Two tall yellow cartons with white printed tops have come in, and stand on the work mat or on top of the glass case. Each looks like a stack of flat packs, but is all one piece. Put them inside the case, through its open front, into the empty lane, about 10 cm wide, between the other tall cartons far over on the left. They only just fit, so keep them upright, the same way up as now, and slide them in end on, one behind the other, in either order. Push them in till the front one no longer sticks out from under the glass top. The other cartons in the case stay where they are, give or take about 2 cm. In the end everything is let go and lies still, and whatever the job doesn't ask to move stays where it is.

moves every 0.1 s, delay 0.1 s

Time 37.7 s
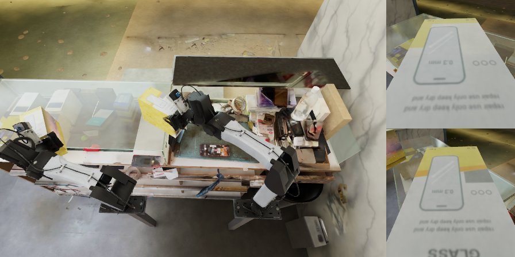C556 R474660373424543550557505582078 L350665342453543577585497553079

R479503521503537498490 L484482465509520508490
R480500520504537499490 L483482466509520510490
R481497520505537500490 L481481469510519512490
R482494519506536501490 L480479471511517514490
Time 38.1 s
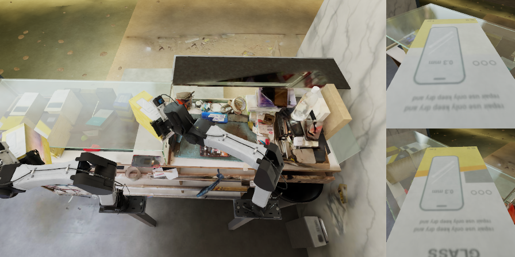C556 R461663369437547562571503570078 L340667324458546578586493551079

R485498519506534501490 L479480474512516515490
R488502520506533501490 L476481475513514516490
R494506522506528500490 L471491482514513516490
R499509523506525500490 L468500488516512516490
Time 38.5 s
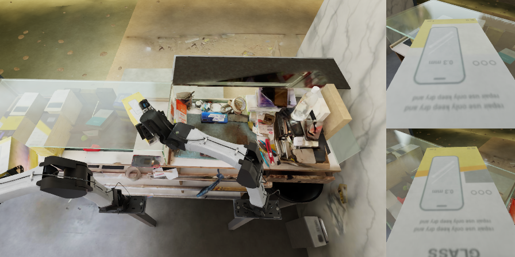C556 R451665368448549570581503558078 L331669310462547580589496545079

R503510524506521500490 L470511500518512513490
R504510523506519499490 L472517508520511511490
R504512522506517499490 L471521513521510510490
R503516521506515498490 L470522516522509509490
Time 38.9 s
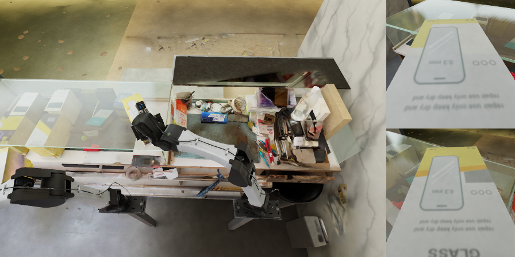C556 R448668369452550572584504553078 L321680306465544583592500538079

R505516519505514497490 L468527518524509507490
R506516519505514496490 L468529522524510506490
R507515518505514496490 L470527523525510505490
R508514518505513496490 L472523522524509506490
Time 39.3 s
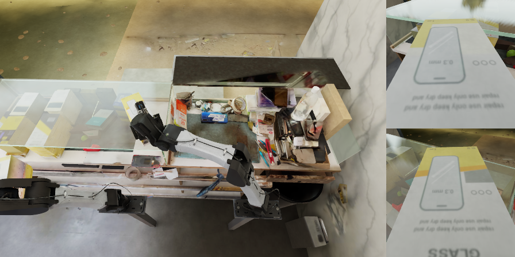C556 R447668370452549573585505552078 L308700306470538587595500532079

R509515518505513496490 L477513519524508507490
R509515517505513496490 L480506518523507507490
R509515517505513496490 L485497517522506507490
R509515518505513496490 L489493517522504506490
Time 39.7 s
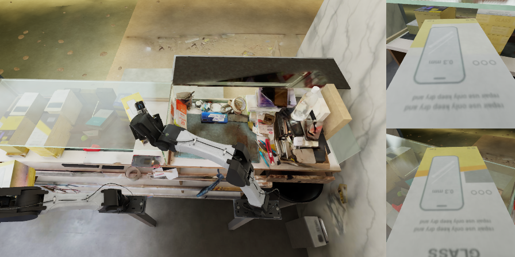C556 R447668370452549573585505552078 L300713307475534591596501527079

R509515517505513496490 L495485517521503506490
R509515517505513496490 L499480516520502504490
R509515517505513496490 L499477515520502504490
R509515517505513496490 L500477515520502504490
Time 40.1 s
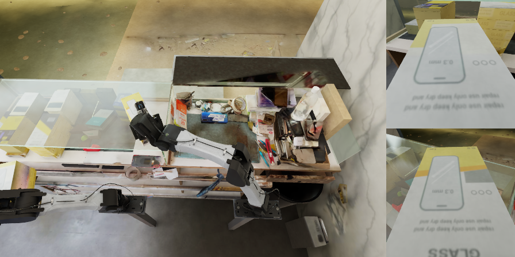C556 R447668370452549573585505552078 L299714307475533591597502525079

R509515517505513496490 L500478515520502503490
R510514516505512495490 L502480515519502502490
R511512515504511495490 L501481515519501502490
R511512514504510495490 L501480515519501502490
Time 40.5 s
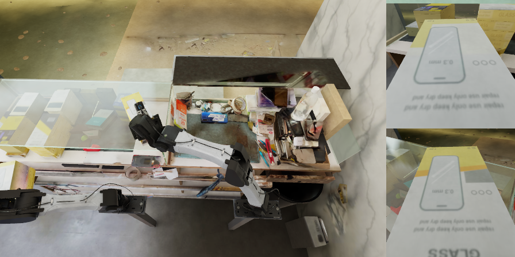C556 R446669370454547575586505550078 L298714307476532592597504525079

R510511513503510495490 L502481515519501501490
R510512513503510495490 L504481515520501499490
R511511513503510495490 L504481515520501499490
R511511512503509495490 L504481515520501499490
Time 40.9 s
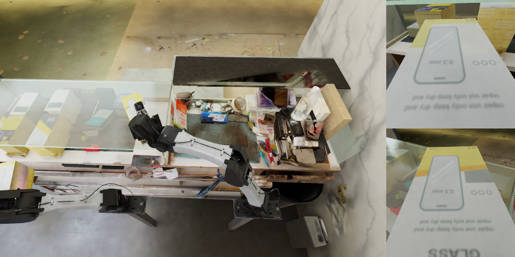C556 R446669370454547575587505550078 L298714307475532591597505524079

R511511512503509495490 L504481515520501499490
R511511512503509495490 L504480515520501499490
R511511512503509495490 L504481515520501500490
R511511512503509495490 L504480515520501500490
R511511512503509495490 L504480515520501499490
R511510512503508495490 L504480515520501499490
R511509511503507495490 L504480515520501499490
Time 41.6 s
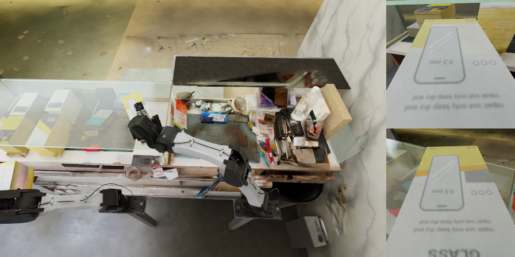C556 R446669371455547576588505548077 L298714307475532591597505524079

R511509510502506495490 L504480515520501500490
R511509510502506495490 L504481515520501500490
R510509510502506495490 L504481515520501499490
R510509510502506495490 L504480515520501499490
R510508510502506495490 L504480515520501499490
R510509510502505495490 L504480515520501499490
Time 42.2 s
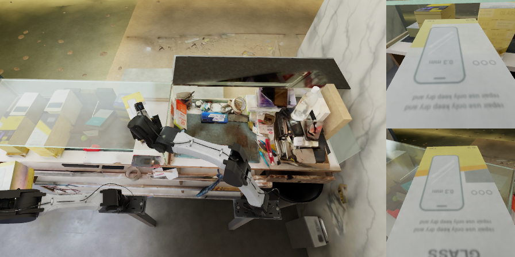C556 R446669371456546577588505547077 L298714307475532591597505524079

R506505506501503497515 L504479520521502499490
R502503502500501499515 L504477524523503499490
R503503502500501499513 L504475528524503498490
R503499502 L504473530525504498490
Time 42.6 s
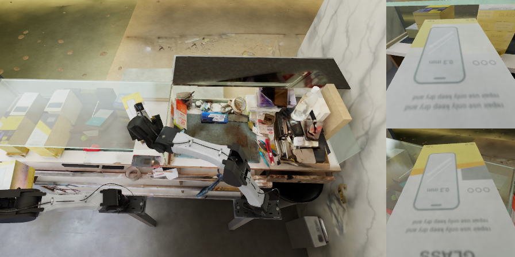C556 R446670371457547577588505547091 L298713309477530592597505523079

R505493498502501500500 L505474530526504496490
R507488494503501500500 L504473530526504497490
R510481488504501501500 L501476529523503499490
R514473485505502501500 L501478529522504499490
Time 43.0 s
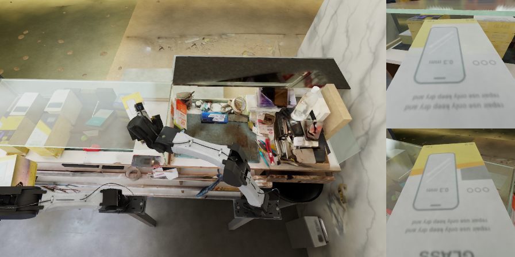C556 R446670371457547577588505546091 L298712315480526594598503520079

R516465479506501502500 L505482528522504495490
R518458476507501503500 L508486528521505494490
R522456476507501503500 L507491526521505495490
R525458476506502503500 L506494525520504495490
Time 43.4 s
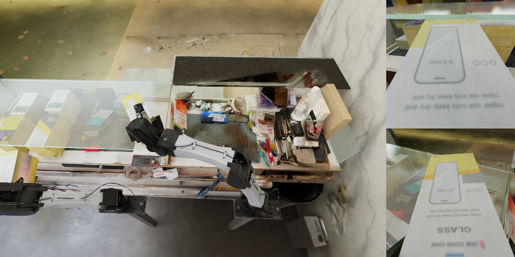C556 R448663366456543579588505547091 L297712320483525595598502517079

R536466482504503501500 L505492524519504496490
R546473487501503499500 L507488524518504495490
R547479492500504499500 L511489523518505493490
R549482496499504499500 L513489523516505493490
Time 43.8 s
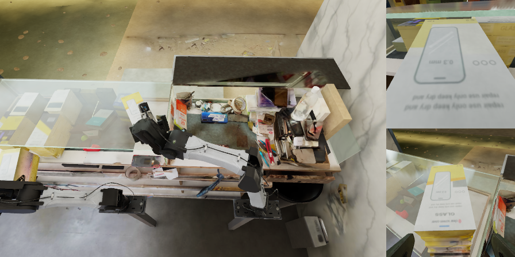C556 R456655361455541580588506546091 L296713324484524596599504515079

R551487498498504498500 L512488523515505494490
R555491501497505497500 L511488523514505494490
R541492501498503499500 L510488521513505494490
R540493499497502499500 L510488522512505495490
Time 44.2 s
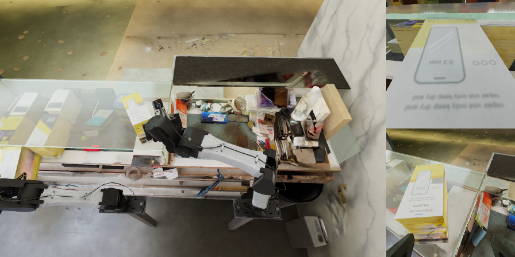C556 R471650361460544581591505542091 L296713327487524596599502513079

R543497498496502498500 L508488523511505496490
R550497498495502497500 L508488524511505496490
R538494498497502499500 L508488522511505496490
R539493497497501499500 L508488523510505496490
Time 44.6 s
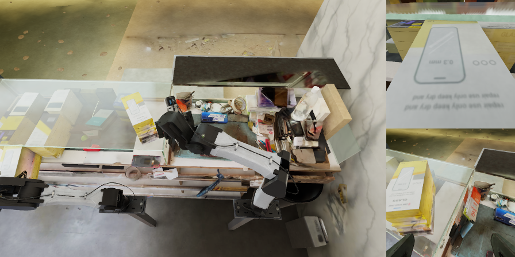C556 R481650362464548580592504539091 L296713329488525596599501513079

R542498496495501497500 L507489524509505496490
R550500497494502496500 L507489525509506496490
R537497497497501499500 L508490523509505496490
R537497496497501499500 L507491522510505497490
